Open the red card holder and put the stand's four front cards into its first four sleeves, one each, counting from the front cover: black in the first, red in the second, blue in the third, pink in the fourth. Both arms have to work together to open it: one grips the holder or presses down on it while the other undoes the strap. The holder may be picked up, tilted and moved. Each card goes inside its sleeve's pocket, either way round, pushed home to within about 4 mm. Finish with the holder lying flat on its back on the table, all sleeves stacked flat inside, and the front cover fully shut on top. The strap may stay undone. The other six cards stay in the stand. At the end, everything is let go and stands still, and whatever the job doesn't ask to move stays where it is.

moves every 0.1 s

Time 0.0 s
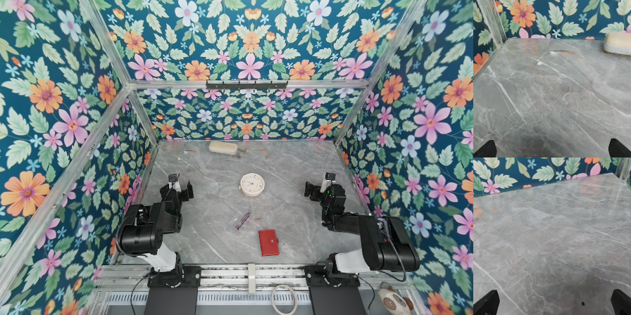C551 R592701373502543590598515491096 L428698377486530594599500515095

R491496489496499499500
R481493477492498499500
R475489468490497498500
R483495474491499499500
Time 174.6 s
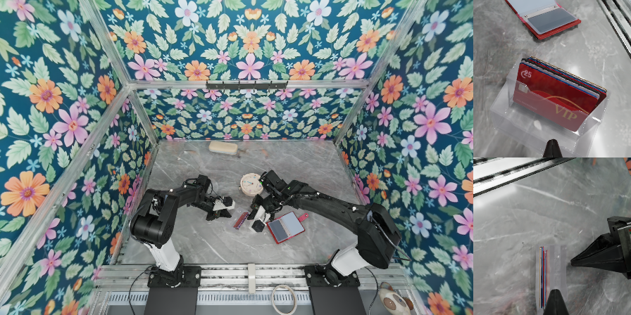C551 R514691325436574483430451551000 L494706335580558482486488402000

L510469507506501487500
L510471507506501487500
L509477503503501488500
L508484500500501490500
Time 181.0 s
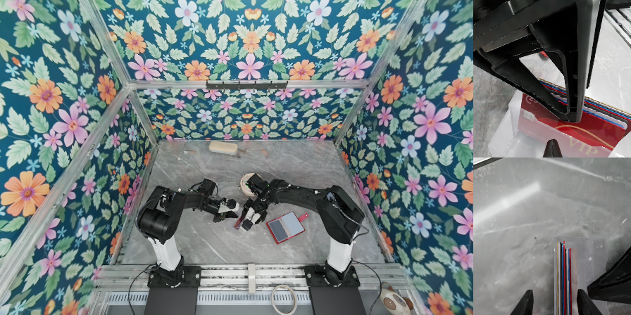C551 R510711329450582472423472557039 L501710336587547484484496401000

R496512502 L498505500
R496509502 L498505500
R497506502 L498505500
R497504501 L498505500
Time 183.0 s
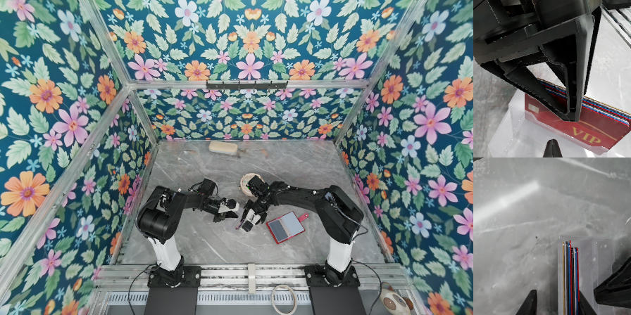C551 R510713328449582473423471557032 L501710336587547484484496401000

L498505500
L498505500
L498505500
L498505500
L498505500
R502497499500500500495 L498505500
R503495498500500501495 L498504500
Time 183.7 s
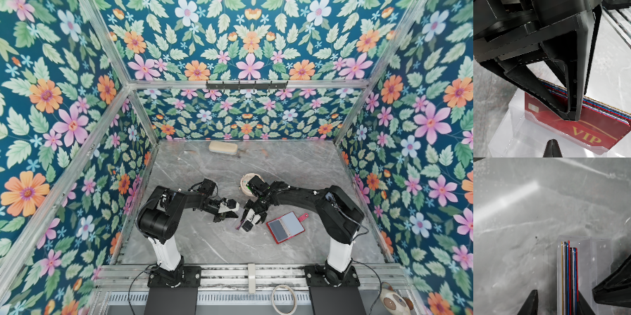C551 R510712328449582473423470557029 L501710336587547484484496401000

R503493498501500501495 L497505500
R504493497501500502500 L497505500
R503494497 L497505500
R503496498 L497505500
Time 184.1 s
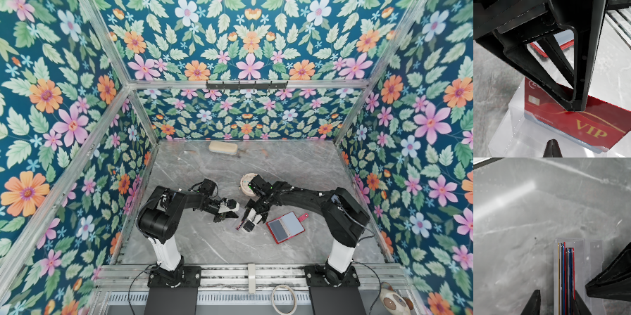C551 R511709328447581475424468556026 L502710336587547484484496401000

R502498497500500501500 L497504501
R501498498500500502500 L497504500
R501498498 L497504500
L497504500
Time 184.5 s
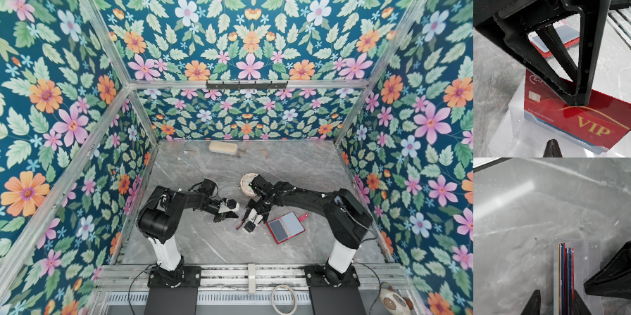C551 R512708328446581476424466556026 L502710336587547484484496401000

R500501498 L497504500
R499502498 L497504500
R499502498 L497504500
R500501499 L497504500
R500501499 L497504500
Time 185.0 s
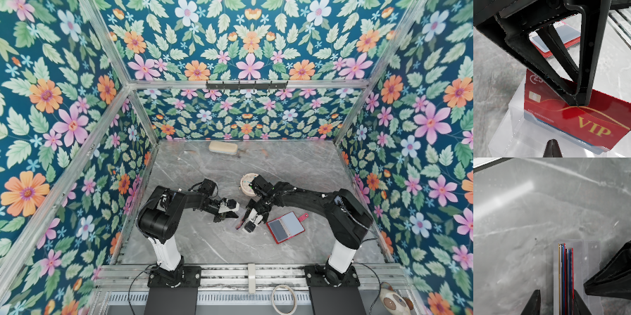C551 R511708327446581476424466556026 L502710336587547484484496401000

L497504500
L497504500
L497504500
L497504500
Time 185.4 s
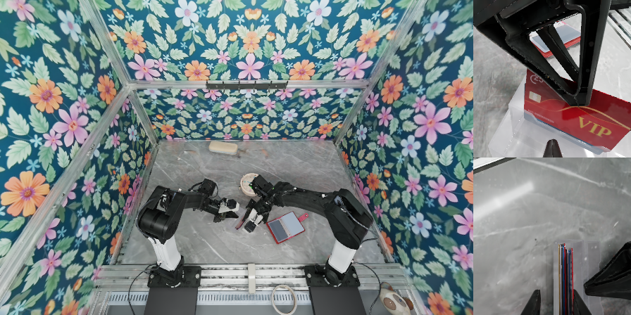C551 R511708327446580476424466556026 L502710336587547484484496401000

L497504500
L497504500
R501500499500499500494 L497504500
R502499498500499500494 L497504500
R503498497500499499492 L497504500
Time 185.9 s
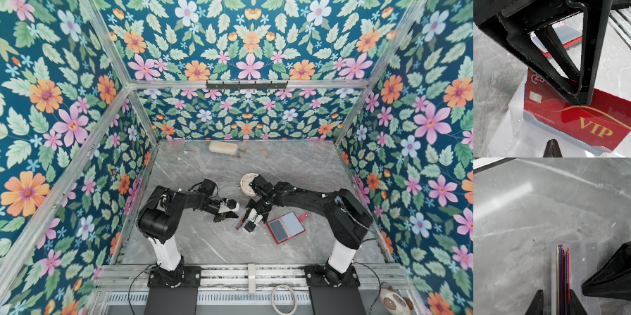C551 R511708328445580476425465555021 L502710336587547484484496401000

R504497497500500499495 L497504500
R505496496499500498494 L497504500
R506496496 L497504500
R505496497499500498495 L497504500
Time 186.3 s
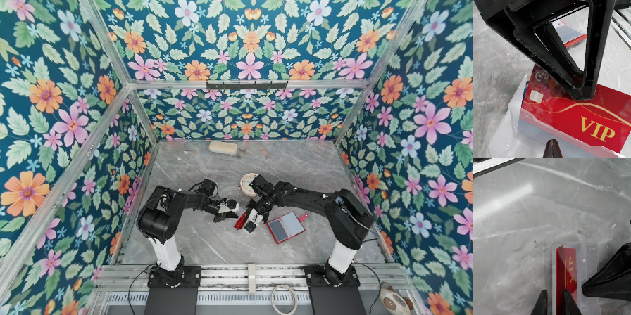C551 R511707327445579475425465556014 L502710336587547484484496401000

R503495499 L497504500
R503496500 L497504500
R503497500 L497504500
R502497501 L497504500
